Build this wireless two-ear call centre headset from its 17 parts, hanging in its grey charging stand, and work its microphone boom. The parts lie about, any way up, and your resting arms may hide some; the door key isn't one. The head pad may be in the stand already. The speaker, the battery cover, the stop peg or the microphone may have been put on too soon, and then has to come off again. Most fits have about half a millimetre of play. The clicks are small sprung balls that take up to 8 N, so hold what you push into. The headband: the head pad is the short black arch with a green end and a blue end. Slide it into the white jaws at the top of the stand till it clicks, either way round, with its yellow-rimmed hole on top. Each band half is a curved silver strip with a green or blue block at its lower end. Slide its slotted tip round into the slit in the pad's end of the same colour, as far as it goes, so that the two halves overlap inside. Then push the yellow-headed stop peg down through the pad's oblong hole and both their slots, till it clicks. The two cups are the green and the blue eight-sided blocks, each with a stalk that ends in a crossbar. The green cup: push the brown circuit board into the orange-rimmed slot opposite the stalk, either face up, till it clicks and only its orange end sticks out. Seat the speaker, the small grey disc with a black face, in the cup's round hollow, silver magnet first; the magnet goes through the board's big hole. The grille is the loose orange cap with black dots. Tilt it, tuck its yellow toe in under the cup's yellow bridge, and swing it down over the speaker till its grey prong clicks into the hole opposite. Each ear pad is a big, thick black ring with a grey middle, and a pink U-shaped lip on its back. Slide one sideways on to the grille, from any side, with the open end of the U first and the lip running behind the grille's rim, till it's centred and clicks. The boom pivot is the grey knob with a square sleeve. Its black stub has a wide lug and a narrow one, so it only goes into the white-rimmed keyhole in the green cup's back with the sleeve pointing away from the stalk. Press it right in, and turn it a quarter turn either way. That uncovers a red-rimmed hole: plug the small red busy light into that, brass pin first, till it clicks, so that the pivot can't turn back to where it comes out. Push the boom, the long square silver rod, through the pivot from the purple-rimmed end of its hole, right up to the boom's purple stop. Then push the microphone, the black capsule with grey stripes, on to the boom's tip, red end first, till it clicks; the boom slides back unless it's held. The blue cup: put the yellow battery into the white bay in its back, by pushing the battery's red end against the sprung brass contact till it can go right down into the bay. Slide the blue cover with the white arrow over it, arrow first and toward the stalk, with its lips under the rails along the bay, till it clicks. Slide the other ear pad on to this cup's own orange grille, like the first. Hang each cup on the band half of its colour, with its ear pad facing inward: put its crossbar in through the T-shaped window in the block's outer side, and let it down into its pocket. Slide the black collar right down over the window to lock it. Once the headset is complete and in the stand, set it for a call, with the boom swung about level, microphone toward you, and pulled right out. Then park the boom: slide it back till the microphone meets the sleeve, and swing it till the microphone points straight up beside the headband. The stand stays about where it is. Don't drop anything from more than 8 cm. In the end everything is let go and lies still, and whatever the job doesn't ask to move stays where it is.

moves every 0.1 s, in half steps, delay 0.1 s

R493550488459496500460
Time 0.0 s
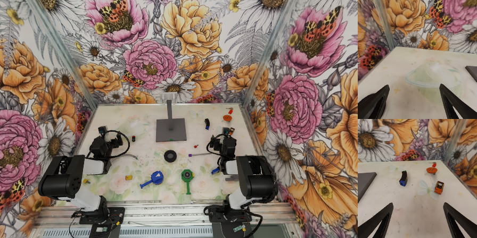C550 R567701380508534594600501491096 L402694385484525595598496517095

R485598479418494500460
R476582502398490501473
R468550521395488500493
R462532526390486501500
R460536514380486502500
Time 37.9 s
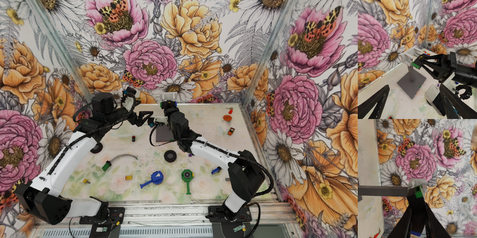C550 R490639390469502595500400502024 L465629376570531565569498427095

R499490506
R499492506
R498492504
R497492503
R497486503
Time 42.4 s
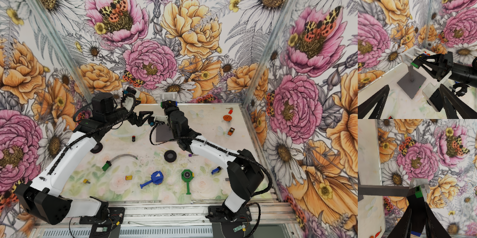C550 R491639392471503596500400504024 L465629376570531565569498427095

R500492497
R499494498
R497496500
R497496500
R497496500
hold
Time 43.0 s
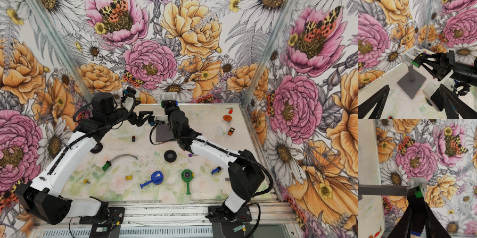C550 R491638391471503596501400503024 L465629376570531565569498427095

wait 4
R498502501
R497500503
R495500504
R497502505
R496506508
R498512510
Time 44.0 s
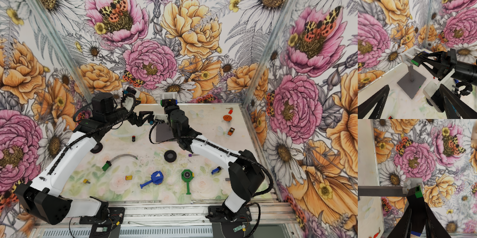C550 R491636391471501596502400502024 L465629376570531565569498427095

R496514511
R497516513
R497520515
R497522515
R495526517
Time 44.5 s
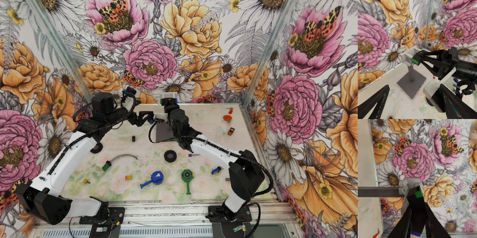C550 R491635391471500596503400501024 L465629376570531565569498427095

R494526518496498495490
R492526519496498495490
R494524521
R496524521
R498524520
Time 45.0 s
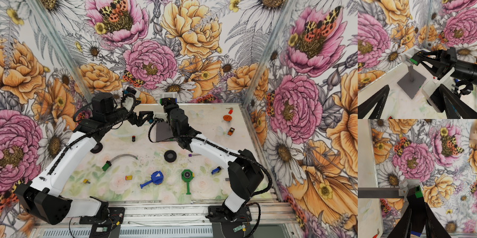C550 R490635392470500595503400501024 L465629376570531565569498427095

R498524517
R498524517
R499524518
R499524518
R501524517
R500524516
R500524516
R498514501499500496490 L496498498
R498508488500500497490 L492498496497502500500
R498506488 L493496495
R500510484 L491492495
R505514483 L485486494
R506516482 L485482497500500500500
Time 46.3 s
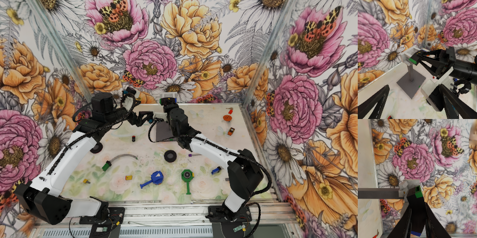C550 R490635392470500595502400501024 L464629375570532564568497427095

R506516482 L486478499
R506508479 L493482498
R506502479 L493486498
R507502477 L496490498
R508504478502500499490 L496492498
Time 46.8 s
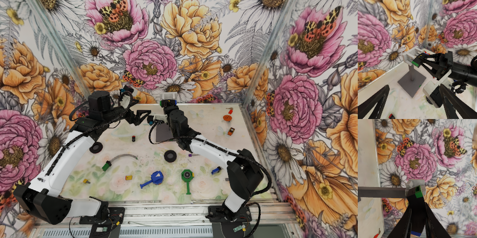C550 R490638392470502595501400502024 L463627375570532564569496427095

R508502478 L496490498
R508498481 L497490500
R506498482 L497492500
R507498484 L500496500
R506500485
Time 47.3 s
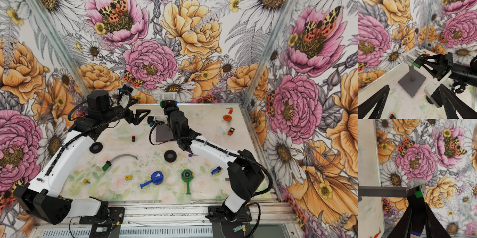C550 R490638391470502595501400503024 L462626375570531564568497427095

R506500488
R504498492
R502496499
hold
R501498502
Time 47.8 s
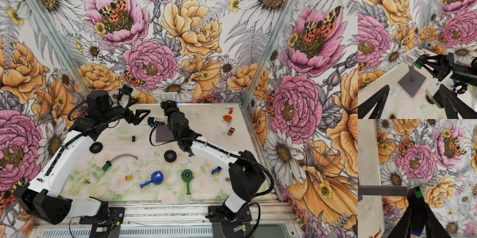C550 R491638390469502595500400502024 L462626375570531564568497427095

R501498504
R501498504
R501498507
R501498507
R501498507
R499496506
R499498506
R497498505
R495498504
R495498504
R495500504
R497504503
R497506503
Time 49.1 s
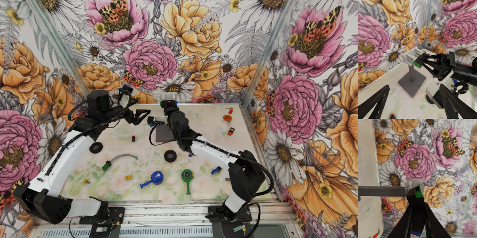C550 R490637390469501595501400501024 L462626375570531564568497427095

R498506501
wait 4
R501500502
R501500504
R501500504
R502500506
R503500507
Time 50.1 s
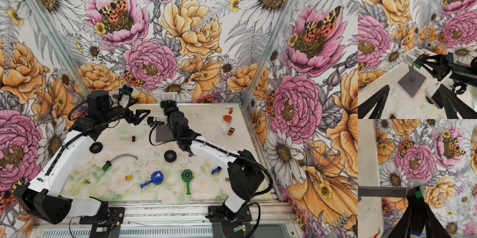C550 R490638391469501595500400502024 L462626375570531564568497427095

R503498507
R503498507
R502498506
R502498506
R501498507
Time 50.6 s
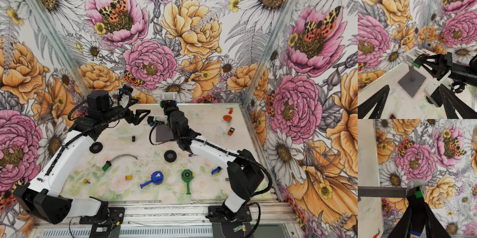C550 R490638391469502595500400502024 L462626375570531564568497427095

R502498509
R503500507
R502500506
R501500504
hold
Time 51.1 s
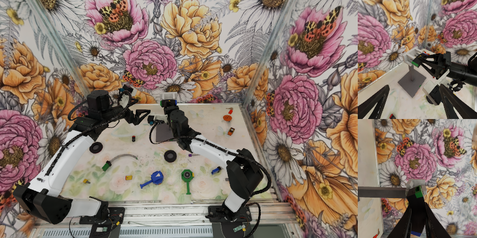C550 R490638392470501595500400502024 L462626375570531564568497427095

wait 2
R503500503498502501490
R504500505
R504502505
R504502505
R502502506
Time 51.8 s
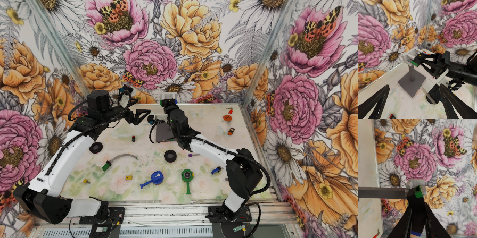C550 R490638393470501595501400502024 L462626375570531564568497427095

R505502509497502500490
R504504512
R507504515
R507504515
R508504517
R505504516498504501490
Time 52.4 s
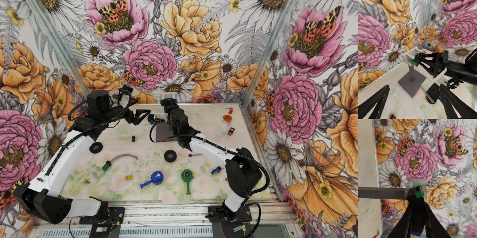C550 R490638395470502595500400502024 L462626375570531564568497427095

R507504515
R507504515
R506504513
R506504508
R507504505
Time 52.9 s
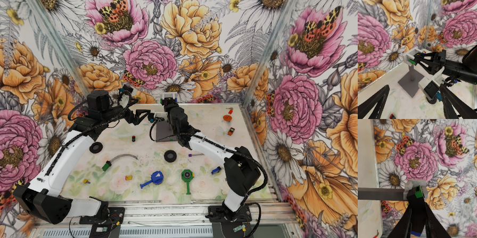C550 R490638396470502595500400502024 L462626375570531564568497427095

R507504505
R507504505
R507504505
R505504503
R505504503
R505504503
R505504503
R504504502
R504504502
R504504502
R503504500
R503504500
R503504500
R503504500
R503504500
R503504500
R503504500
R503504500
R503502500
R503504500
R503504500
R502502506
R502502512
R500502516
R499502521
